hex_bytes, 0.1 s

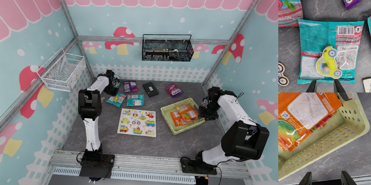R 430 689 354, 0 100 -2, 97 -1 -23, 43. L -202 747 595, 6 98 20, 93 2 -37, 24. Camera 833, 1 77 64, 100 -1 0

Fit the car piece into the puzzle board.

8008008008008008008748057F27F38078127FFBCD
